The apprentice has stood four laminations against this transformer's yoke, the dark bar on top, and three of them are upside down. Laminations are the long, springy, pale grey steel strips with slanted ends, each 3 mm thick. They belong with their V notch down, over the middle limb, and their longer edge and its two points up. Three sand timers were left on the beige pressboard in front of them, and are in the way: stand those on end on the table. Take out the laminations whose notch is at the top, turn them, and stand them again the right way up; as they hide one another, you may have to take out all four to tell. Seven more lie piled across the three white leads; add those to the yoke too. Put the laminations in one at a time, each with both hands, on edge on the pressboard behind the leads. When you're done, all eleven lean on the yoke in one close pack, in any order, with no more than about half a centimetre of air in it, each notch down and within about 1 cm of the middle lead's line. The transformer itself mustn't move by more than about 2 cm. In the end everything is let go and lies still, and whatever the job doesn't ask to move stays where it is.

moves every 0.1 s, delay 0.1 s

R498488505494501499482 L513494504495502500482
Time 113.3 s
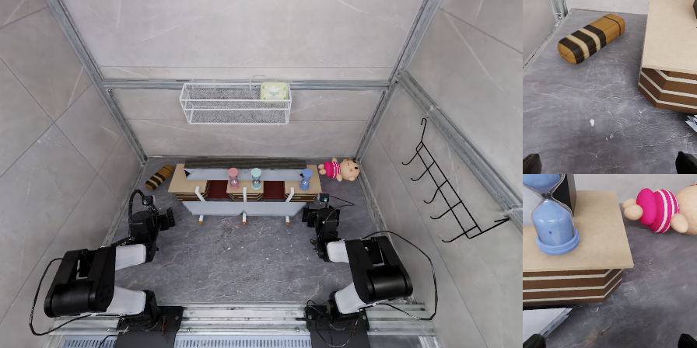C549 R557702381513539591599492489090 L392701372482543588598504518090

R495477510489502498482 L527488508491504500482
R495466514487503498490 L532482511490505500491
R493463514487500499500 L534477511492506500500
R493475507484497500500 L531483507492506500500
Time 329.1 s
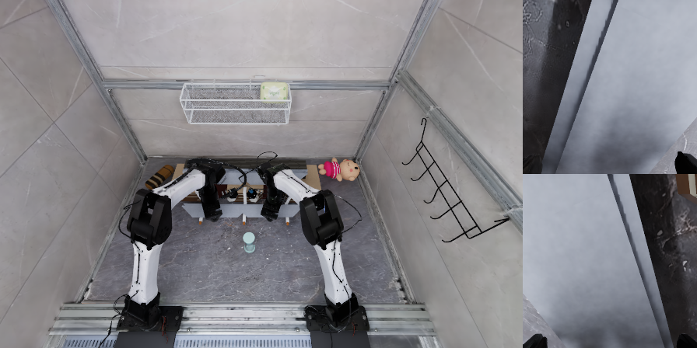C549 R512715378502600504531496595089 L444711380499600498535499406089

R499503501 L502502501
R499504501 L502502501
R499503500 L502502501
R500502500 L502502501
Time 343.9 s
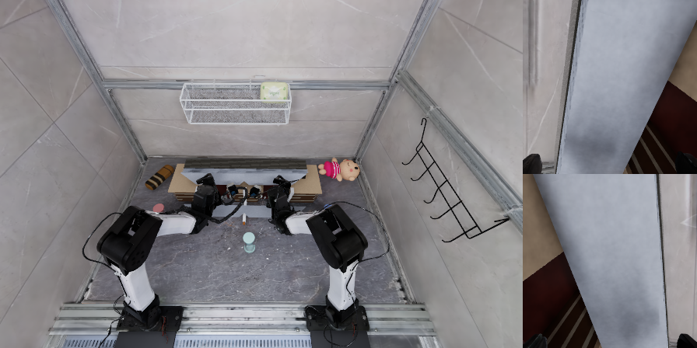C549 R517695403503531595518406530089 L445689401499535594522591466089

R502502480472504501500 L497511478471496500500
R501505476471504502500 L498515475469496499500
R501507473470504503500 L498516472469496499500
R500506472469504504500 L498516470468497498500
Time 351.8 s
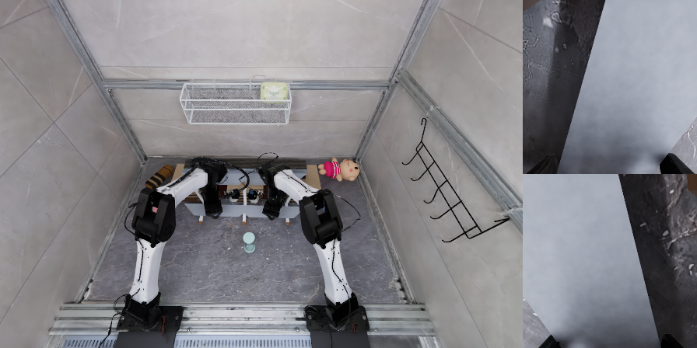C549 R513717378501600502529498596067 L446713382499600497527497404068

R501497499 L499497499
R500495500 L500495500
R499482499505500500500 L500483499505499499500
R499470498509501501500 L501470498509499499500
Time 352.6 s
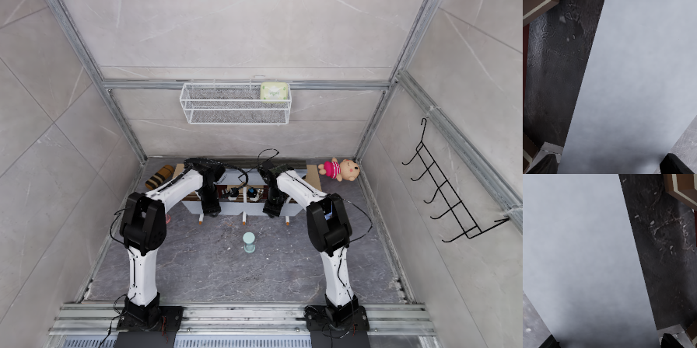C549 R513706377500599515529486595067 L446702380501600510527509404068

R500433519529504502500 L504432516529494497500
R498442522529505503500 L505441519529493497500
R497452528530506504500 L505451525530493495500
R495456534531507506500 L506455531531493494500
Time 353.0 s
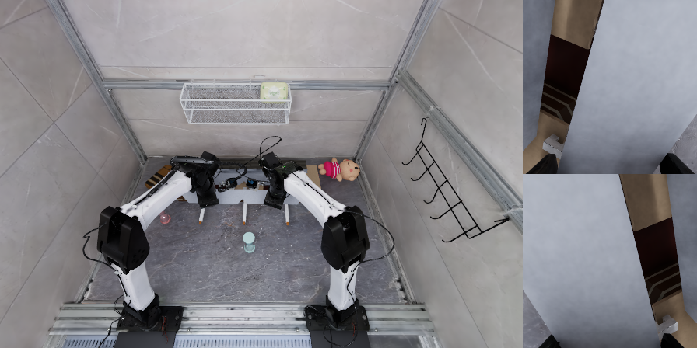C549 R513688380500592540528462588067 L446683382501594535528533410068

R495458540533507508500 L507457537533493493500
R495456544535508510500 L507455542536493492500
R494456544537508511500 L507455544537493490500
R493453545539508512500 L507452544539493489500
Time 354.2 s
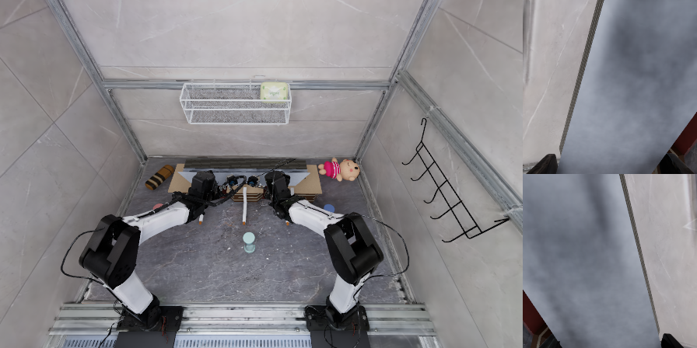C549 R514683403499540592527412538067 L447679400502544590529586457068

R500470522532504511500 L502470521531497491500
R500476516525503507500 L501477515525498494500
R499482510518502507500 L501484510518499494500
R499491506512502507500 L500492507513499494500
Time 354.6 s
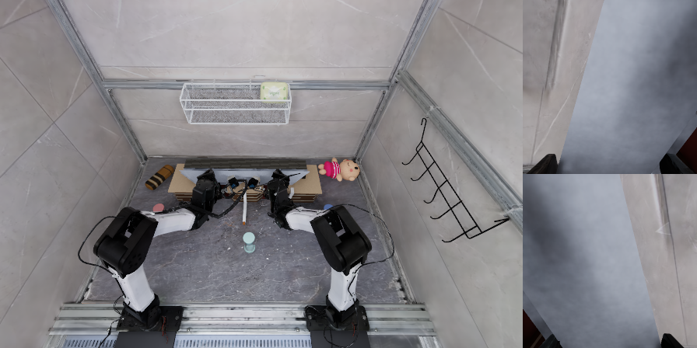C549 R514685408500522598527406521067 L447681404501526596529592474068

R499491505509502507500 L500491506509499495500
R499496504507502507500 L500496505507499495500
R499498504507502506500 L500498505506499496500
R499502504506502506500 L500502504506498496500
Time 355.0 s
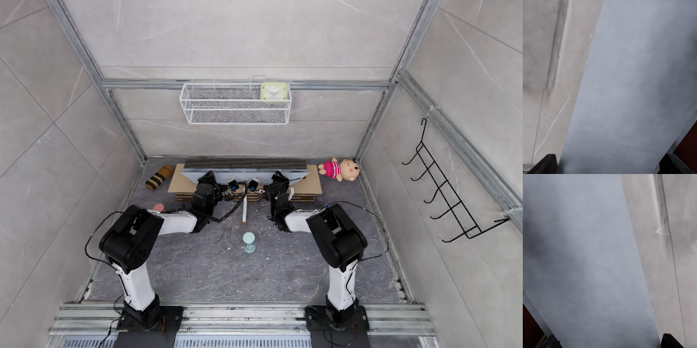C549 R514688408500519598526405518067 L447685404502524597529593477068

R500499504506502506500 L500499504505498496500
R500497505505502505500 L500497505505498496500
R501494506505502505500 L499495507505498497500
R500496506505502504500 L499496507505498497500
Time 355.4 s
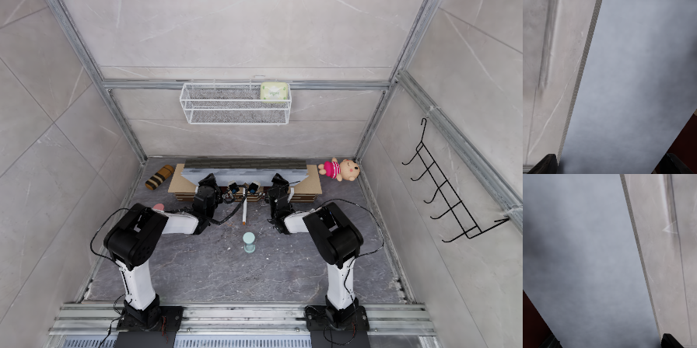C549 R514691407500520598526405519067 L447688404502525597529593476067

R500497506505502504500 L500497507505499497500
R500497508504502503500 L499497508504499498500
R500497509504501503500 L499497510504499499500
R500495509504501502500 L499495510504499499500
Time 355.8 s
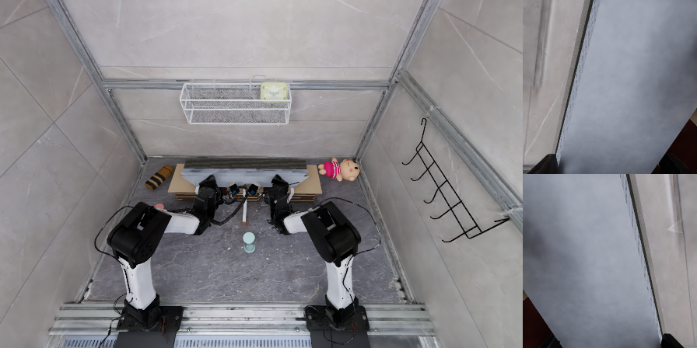C549 R514694408500520598526405520067 L447691404501525597528593475067

R500493509504501503500 L498493509504499498500
R500493508504502503500 L498493509504499498500
R500493508504502503500 L498493509504499498500
R500493508504502503500 L498493508503499498500
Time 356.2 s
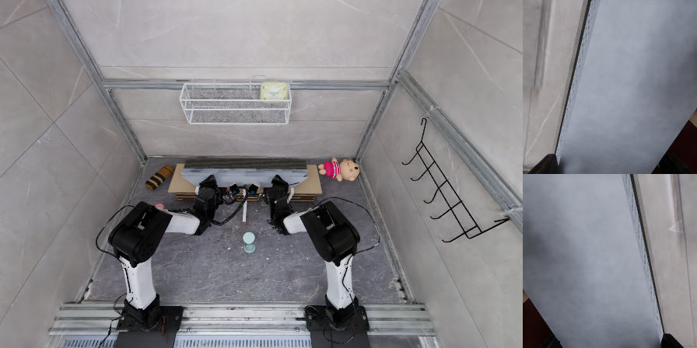C549 R514694408500520598526405519067 L447691404502524597528593476067

R500493508504501503500 L498493508503499498500
R501493507503501503500 L499493507503499498500
R501493505503501502500 L500493505503499498500
R501493504502501502500 L500494503503499498500
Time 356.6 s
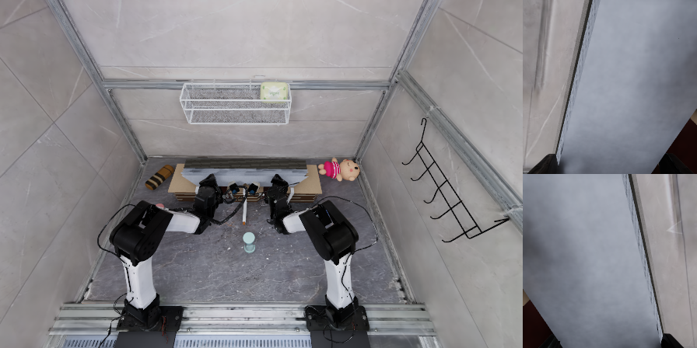C549 R514694409500519598526405518067 L447691406502524597528593477067

R501493503502501502500 L500494502502499498500
R501494502502501502500 L500494502
R500494501502501502500 L500494501
R500494501502501502500 L500495501
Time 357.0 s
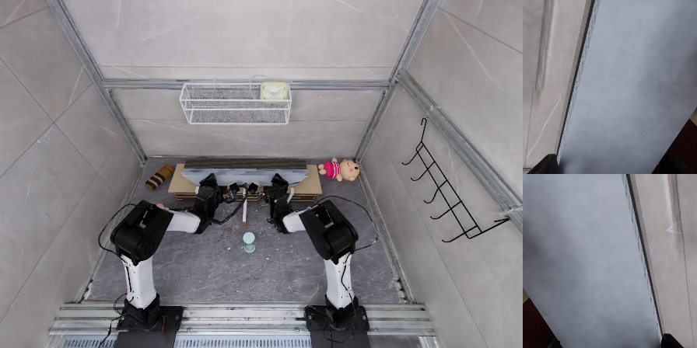C549 R514694410500518598526405518067 L447690406502523597528593477067

R500495501 L500496501
R500495501 L499496501
R500496500 L500496500
R500496500 L500497500
R500496500 L500497500
R500496500 L500497500
R500496500 L499497500
R500496500 L500497500
R500496500 L500497500
R500497500 L500497500
R500497500 L500498500
R500497500 L500498500
R500498500 L500498500
R500498501501500502523 L500498500501500499523
R501498501501500502523 L500498500501500499523
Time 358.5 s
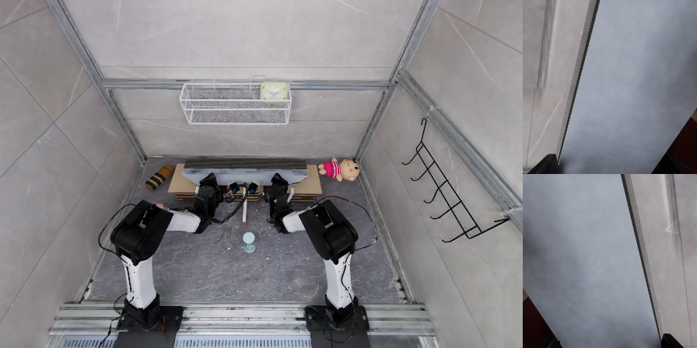C549 R514692410501517599528405516072 L447690407501522597530593478072

R499502500499498498513 L501500499500501503513
R498508498496497493500 L502506498498503507500
R497510498496497491500 L502508497497503509500
R497511497496496490500 L502509497497503510500
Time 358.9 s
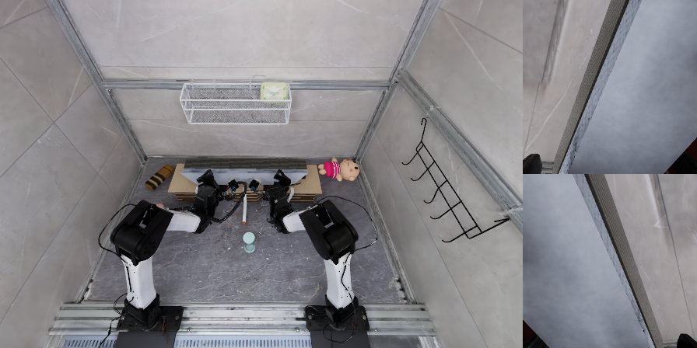C549 R515690410502514599533406512089 L446688407500520598534592481089

R498511495496497491500 L502510495497503509500
R498512492495497491500 L502510492497503508500
R499512490495497492500 L501510489496503508500
R499512487495498492500 L500510487496503507500
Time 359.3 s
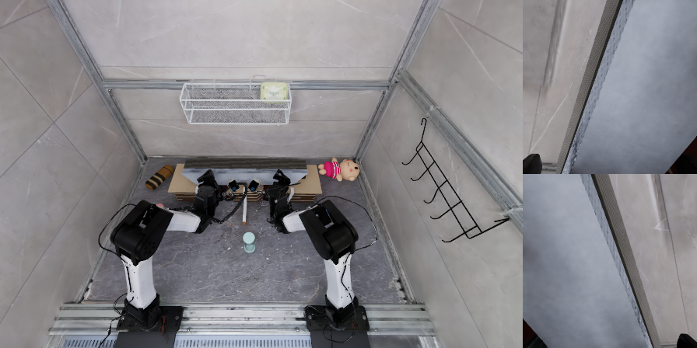C549 R515690410502514599530406513089 L446688407500520598532593481089

R500512487495498492500 L500509487497502507500
R500510485495498493500 L501506487497502506500
R500507484496498493500 L502505486497502506500
R500507485496498493500 L503504487497503506500
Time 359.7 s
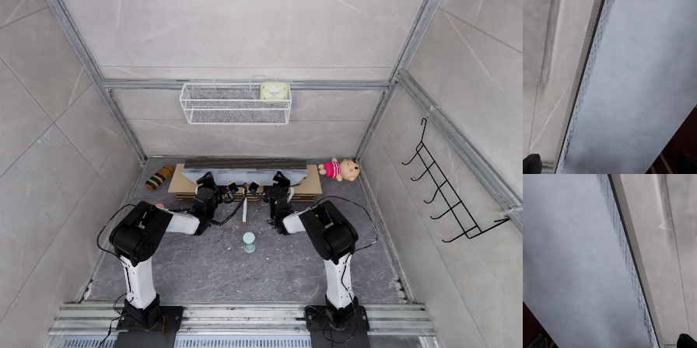C549 R515692409502515599529405514089 L445690405500521598530593480089

R500507488496498494500 L503505489498503506500
R500507490496498494500 L502506492497502506500
R501508490496499494500 L502508492497502506500
R500508491496499494500 L502508493497502505500
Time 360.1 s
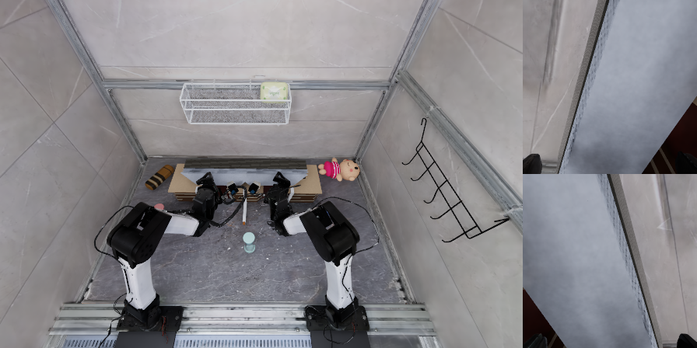C549 R515691408502515599528405514089 L446689404500521598530593480089

R500508491496499494500 L502508493497502505500
R500507493496498494500 L502506494497502505500
R501507495497499495500 L501504496498501503500
R501506497497499497500 L501502498
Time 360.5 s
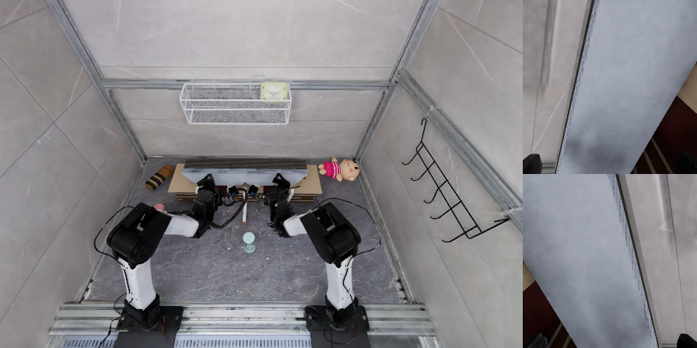C549 R515692406501516599525404516089 L446690402500522597526594478089

R500505499 L500503499
R500503499 L500503499
L500502500
hold
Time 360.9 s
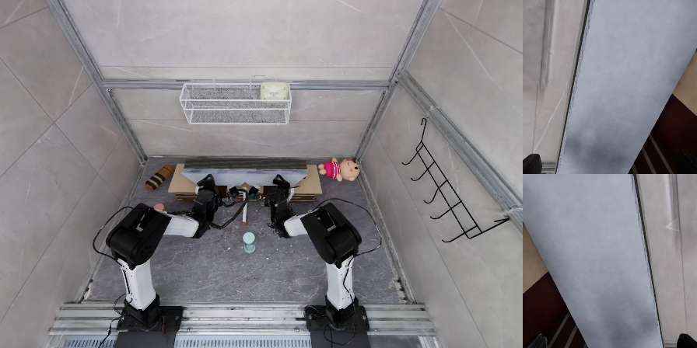C549 R515694405501519598523404518089 L446690402500523597525594477089

hold
hold
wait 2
R500500501500500501460 L500499501500500499460
R500499502499501502460 L499499502499500498460
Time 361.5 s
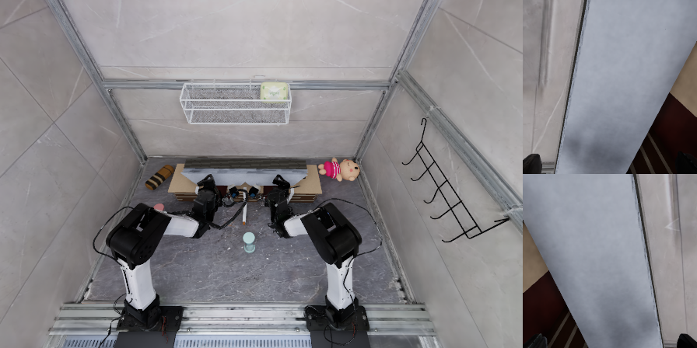C549 R515693405501519598523404518070 L446691402500524597525594477071

R499499503499501503472 L499499504499500498472
R499499504499501503492 L500498505499500497492
R499497507500501503500 L500496508500500496500
R499495509501501503500 L500494510501500496500
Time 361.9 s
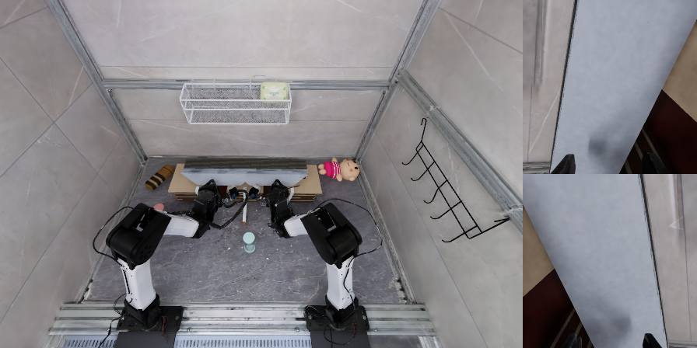C549 R515695405501521598523405520043 L446692402500526597525593475043

R498494511501501503500 L500494512502500497500
R497495513501501503500 L500496512
R499497514 L499499513
R500500514 L498502514
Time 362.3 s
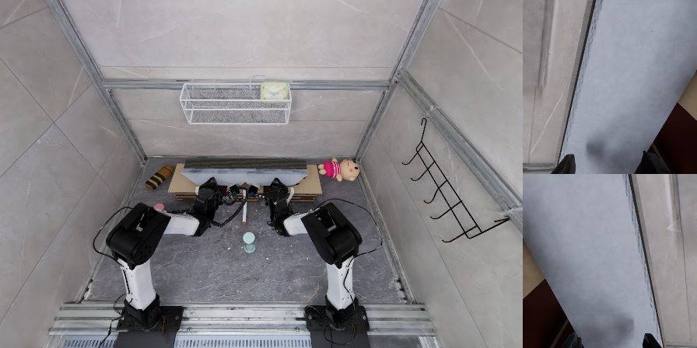C549 R514692407501519598525405519043 L447689404501523597527594477043

R501504514 L498505514
R500507514 L498509514
R500509512 L498512511
R500511509 L498513508
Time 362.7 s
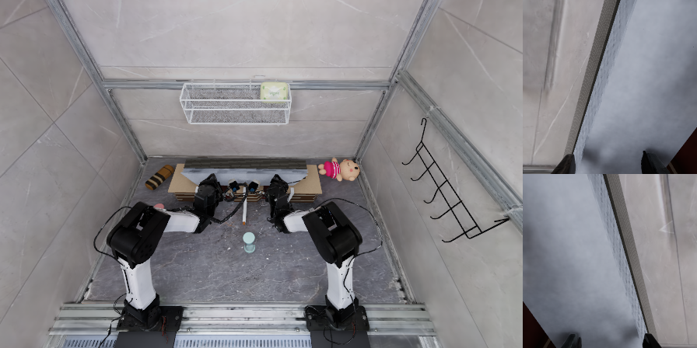C549 R514690409501518598526405517043 L447687406501522598528594479043

R500512507 L498512507
R500511506 L498511506
R500510506 L498511506
R500509505 L498510506
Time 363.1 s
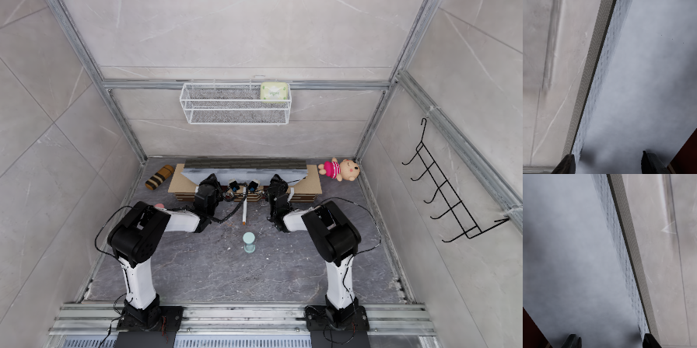C549 R514691410501519598526405518042 L447688406501523597528594478043

R501506504 L498509505
R501506503 L498508504
R501506501 L498508502
R501506500 L498508501
